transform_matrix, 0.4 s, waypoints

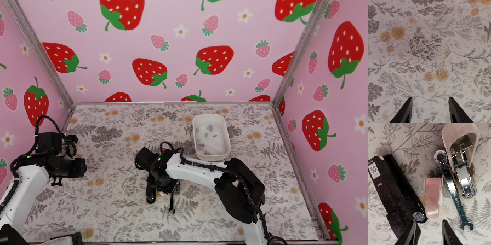R 232 29 71, 14 12 -98, -41 -89 -17, 36. L 272 344 141, 41 0 -91, 0 -100 0, 49. Camera -121 -59 885, 64 0 -77, -1 -100 0
right matrix: 0.899 -0.414 0.140 0.232 -0.431 -0.894 0.122 0.029 0.075 -0.170 -0.983 0.071; gripper: 0.036
left matrix: 0.913 0.005 0.407 0.272 0.005 -1.000 0.000 0.344 0.407 0.002 -0.913 0.141; gripper: 0.049

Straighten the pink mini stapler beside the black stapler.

right matrix: 0.914 -0.383 0.135 0.232 -0.399 -0.909 0.118 0.029 0.078 -0.162 -0.984 0.048
left matrix: 0.913 0.003 0.407 0.272 0.004 -1.000 -0.001 0.344 0.407 0.002 -0.913 0.141; gripper: 0.050
